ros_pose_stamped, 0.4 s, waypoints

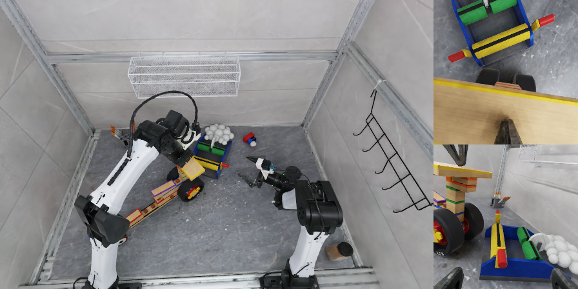R 405 -182 150, 47 88 4, 86 -47 21, 79. L 395 52 231, 29 -25 -92, -66 -75 -1, 0. Camera -67 -30 912, 61 -4 -79, -5 -100 2
right_pose: {position: {x: 0.4054, y: -0.1819, z: 0.1503}, orientation: {x: -0.555, y: -0.418, z: -0.652, w: 0.304}}
right_gripper: {position: 0.0793}
left_pose: {position: {x: 0.3954, y: 0.0524, z: 0.2311}, orientation: {x: 0.917, y: -0.348, z: 0.182, w: 0.066}}
left_gripper: {position: 0.0000}

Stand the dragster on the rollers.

right_pose: {position: {x: 0.4053, y: -0.1819, z: 0.1503}, orientation: {x: -0.554, y: -0.418, z: -0.653, w: 0.304}}
right_gripper: {position: 0.0806}
left_pose: {position: {x: 0.3993, y: 0.0502, z: 0.2451}, orientation: {x: 0.913, y: -0.347, z: 0.203, w: 0.070}}
